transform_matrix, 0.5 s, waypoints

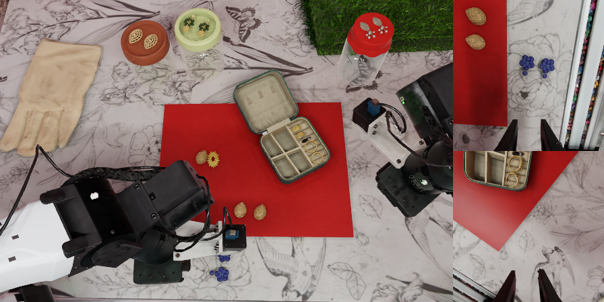R 203 -197 112, 19 16 -97, 64 -77 0, 26. L 108 109 75, 3 -21 -98, -100 -4 -2, 25. Camera -1 4 720, 39 6 -92, 2 -100 -6
right matrix: 0.750 0.635 0.185 0.203 0.616 -0.772 0.157 -0.197 0.243 -0.004 -0.970 0.112; gripper: 0.026
left matrix: 0.037 -0.999 0.029 0.108 -0.978 -0.042 -0.206 0.109 0.207 -0.020 -0.978 0.075; gripper: 0.025

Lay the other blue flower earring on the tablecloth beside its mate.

right matrix: 0.750 0.635 0.184 0.203 0.615 -0.772 0.157 -0.197 0.242 -0.005 -0.970 0.112; gripper: 0.025
left matrix: 0.260 -0.964 0.053 0.137 -0.943 -0.266 -0.200 0.161 0.207 0.002 -0.978 0.097; gripper: 0.024
